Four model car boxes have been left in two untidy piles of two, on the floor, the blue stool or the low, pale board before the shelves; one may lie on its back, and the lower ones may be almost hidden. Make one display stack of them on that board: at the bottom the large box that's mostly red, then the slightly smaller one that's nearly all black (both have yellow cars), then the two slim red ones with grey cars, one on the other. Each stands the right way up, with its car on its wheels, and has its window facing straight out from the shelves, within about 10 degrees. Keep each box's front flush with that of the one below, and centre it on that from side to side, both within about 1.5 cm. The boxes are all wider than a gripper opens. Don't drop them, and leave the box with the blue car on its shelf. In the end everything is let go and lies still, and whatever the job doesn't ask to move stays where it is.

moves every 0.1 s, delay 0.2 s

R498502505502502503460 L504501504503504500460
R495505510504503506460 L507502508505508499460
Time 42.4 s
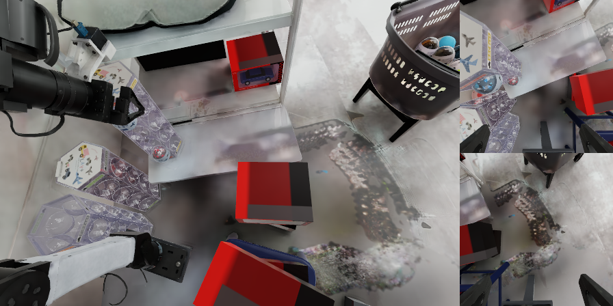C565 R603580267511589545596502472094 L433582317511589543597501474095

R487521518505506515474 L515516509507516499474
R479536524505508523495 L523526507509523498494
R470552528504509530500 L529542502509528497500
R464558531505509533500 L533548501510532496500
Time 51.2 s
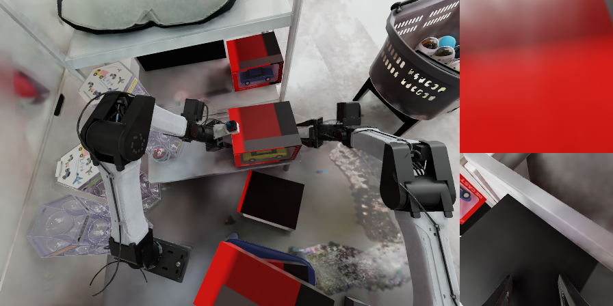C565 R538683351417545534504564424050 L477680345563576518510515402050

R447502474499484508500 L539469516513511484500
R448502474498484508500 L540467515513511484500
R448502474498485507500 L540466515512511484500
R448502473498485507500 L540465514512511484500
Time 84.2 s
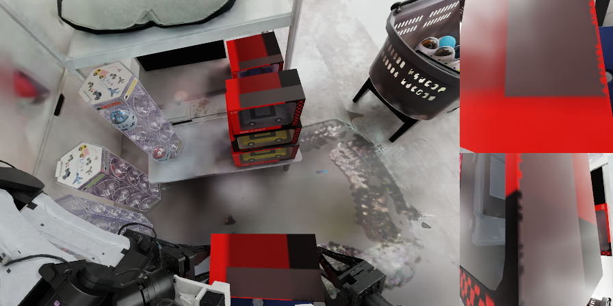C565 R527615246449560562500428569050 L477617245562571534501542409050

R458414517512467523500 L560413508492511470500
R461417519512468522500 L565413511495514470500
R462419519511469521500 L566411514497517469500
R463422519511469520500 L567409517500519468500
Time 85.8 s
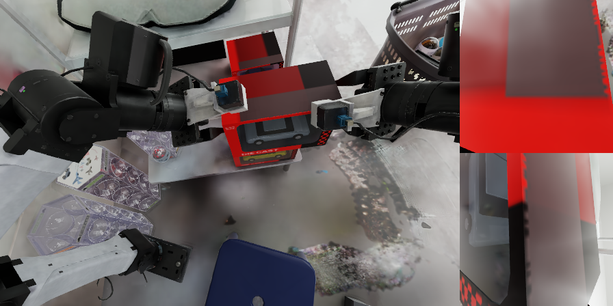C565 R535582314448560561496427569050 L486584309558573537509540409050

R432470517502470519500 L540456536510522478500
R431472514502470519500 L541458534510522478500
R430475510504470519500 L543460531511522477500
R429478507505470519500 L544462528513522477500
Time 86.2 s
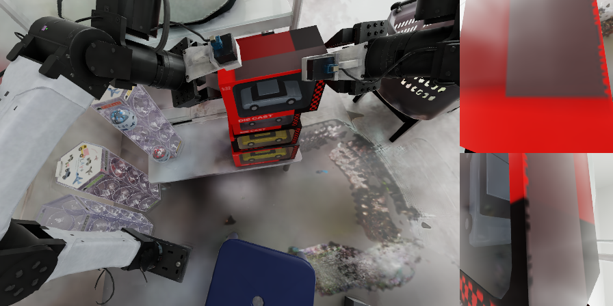C565 R534581333447559561495427568050 L484582328558572538509540409050

R429484497505470519500 L545471517511521478500
R429487492505470519500 L545477509510521478500
R431480479505471519500 L546474498510521478500
R432471473507471519500 L545470493510521478500
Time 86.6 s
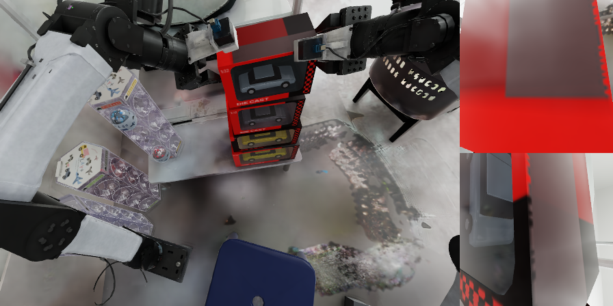C565 R533584345446559560495426567050 L483586340558572538510540409050

R433466469507471519500 L545465490510521478500
R432464467507471519500 L545463488510521479500
R432460465506471519500 L544463487509520479500
R431458464506471518500 L543463487509520480500
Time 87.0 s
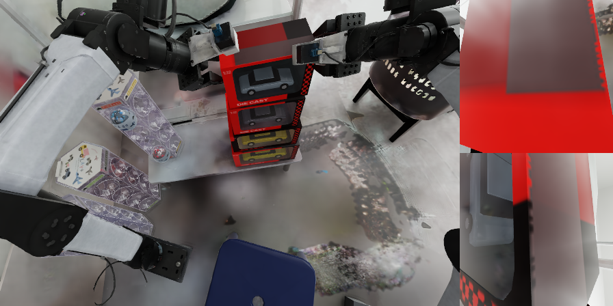C565 R533588348446559560495426567050 L484589342559571538510540409050

R431457464506471518500 L543462487509520480500
R431457464506471518500 L543462487509520480500
R431457464506471518500 L543462486509520480500
R431457464506471518500 L543462486509520480500
R431457464506471518500 L543462487509520480500
R431457464506471518500 L543462487509520480500
R435461467507473518500 L537463488510517483500
R439466470508474517500 L531464489512515485500
R454471478508480514500 L522470491510512488500
R469475486507485511500 L513476493507508491500
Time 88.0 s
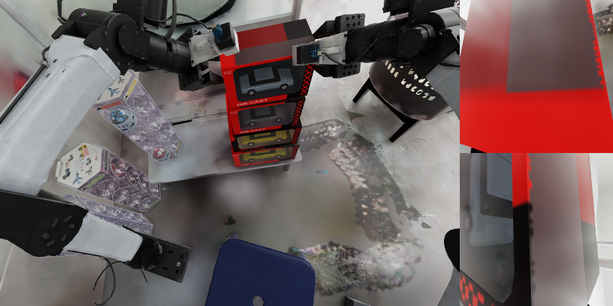C565 R533589348446558560495426567050 L484589342560571538509541409050

R472476487506486510500 L512477493506508492500
R475477488505487509500 L510479493505508492500
R484478485504487508500 L501481488503508494500
R494480483503488507500 L492482484502508495500
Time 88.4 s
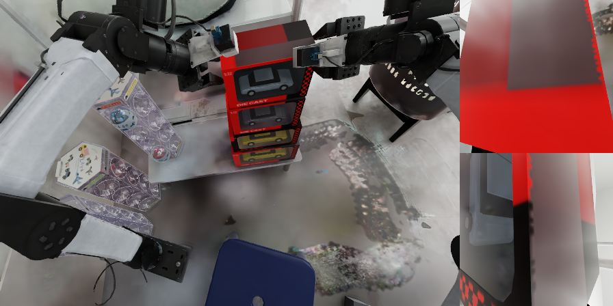C565 R533589348445557561496425566050 L483589342560570538509542409050

R512478479501490505500 L477478478500508496500
R530476476500494503500 L464475475499506498500
R541473474501497501500 L458470477500503498500
R547472475501499501500 L460465478502503498500
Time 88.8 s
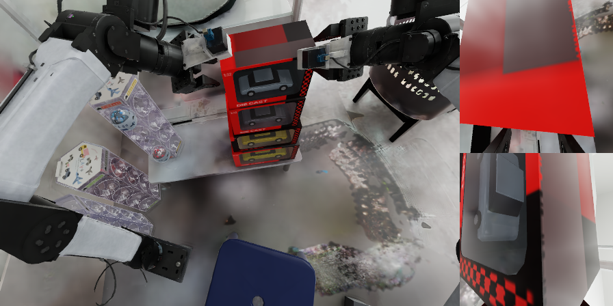C565 R535589346442557558494426567050 L478588339560572536507540409050

R536475477502498501500 L470464482504503497500
R523480481502497502500 L477467485504503496500
R508485485502496503500 L489473488504504495500
R498487488502495503500 L497478491504504495500
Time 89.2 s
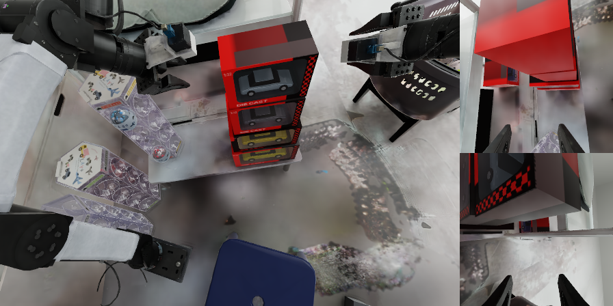C565 R553583341448559562496426567050 L464583336555574538510539408050

R492486490502494504500 L503480492505505494500
R491486492502494504500 L505479493505505494500
R491485493503494504500 L506479494505505494500
R490484494504494504500 L506479494505504494500
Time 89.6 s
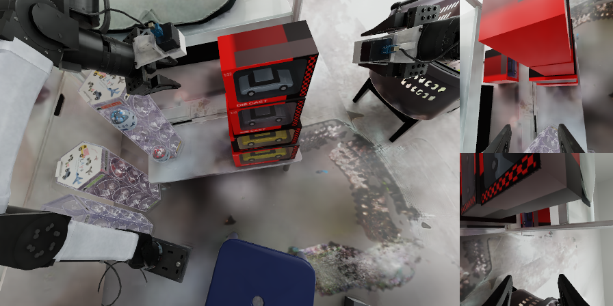C565 R557583339449560562497427568050 L460582335554575537510538408050

R490483494504494504500 L506479495506504494500
R492484495504494504500 L505482496505504494500
R494485496503496503500 L504486498504503495500
R496489497503497502500 L503493500502502497500
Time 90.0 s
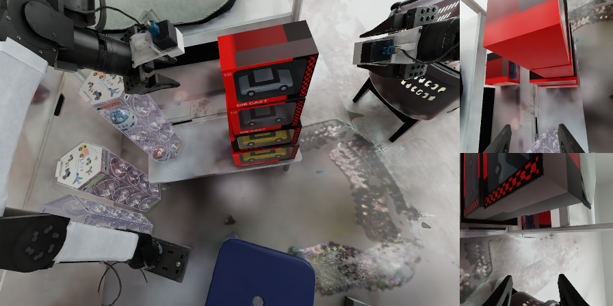C565 R556583339447559561496427568050 L461579334557573538509540409050

R497494498 L502498501
hold
R500503501 L500501502
R501505502 L500502502
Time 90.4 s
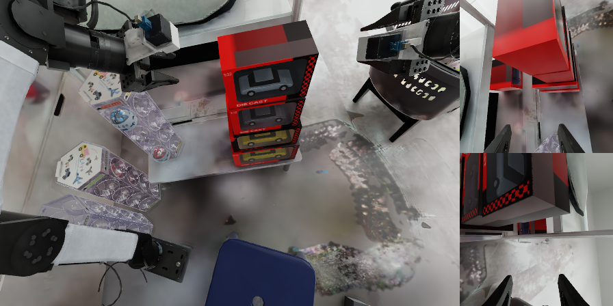C565 R554578337443556561495424565050 L462576333560570538508542410050

R501505502 L500502502
R501505502 L500502502
R501505502 L500502501
R501505502 L500502501
R501505502 L500502501
R501505502 L500502501
R501504502 L500502501
R501503502 L499502501
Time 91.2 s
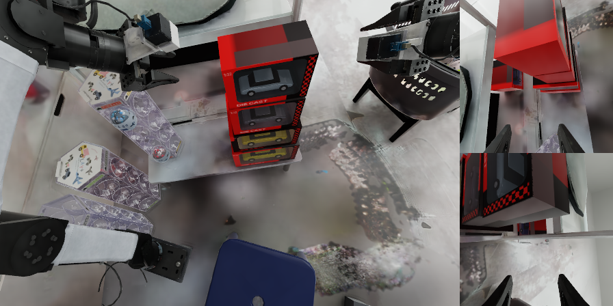C565 R554578337443556560495424565050 L462576333560570539508543410050

R501502501 L499502501
R501502501 L499502501
R501502501 L500502501
R501502501 L500502501
R501502501
R501502501
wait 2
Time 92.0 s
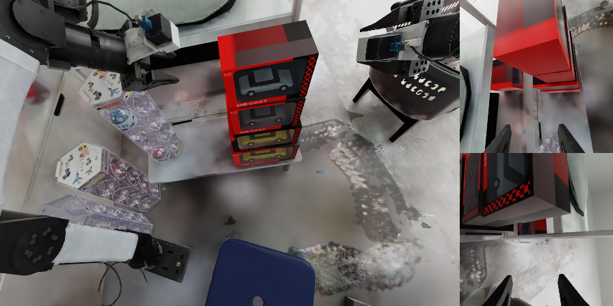C565 R554579337443556561495424565050 L462576334560570538508542410050

hold
hold
hold
hold
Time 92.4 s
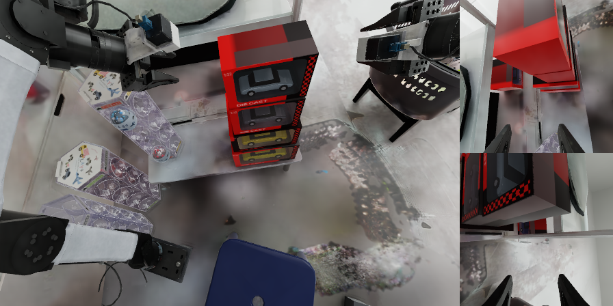C565 R554579338443556561495424565050 L462577334560570538508542410050

hold
hold
hold
hold
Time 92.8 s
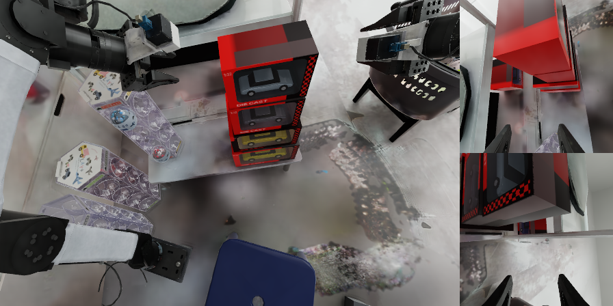C565 R554579338443556561495424565050 L462577334560570538508542410050

hold
hold
hold
hold
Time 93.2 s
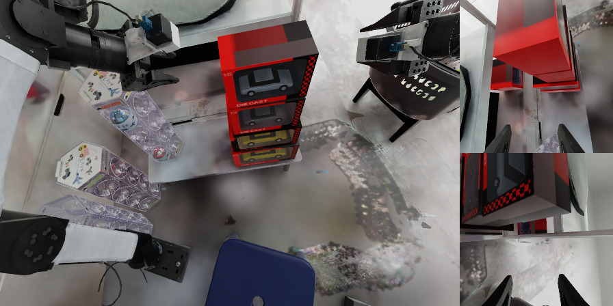C565 R554579338443556561495424565050 L462577334560570538508542410050

done
